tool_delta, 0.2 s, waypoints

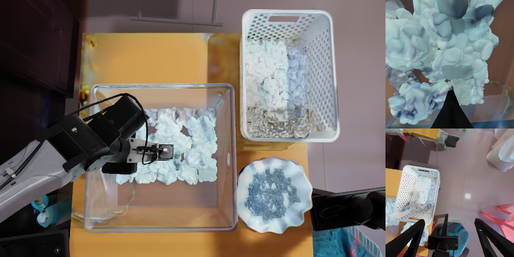R 399 332 166, -7 88 47, 99 0 14, 92. L -145 607 21, 13 99 -4, -5 -4 -100, 0. Camera 651, 0 99 13, 100 0 0

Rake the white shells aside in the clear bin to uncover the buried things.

L501517511504501497500
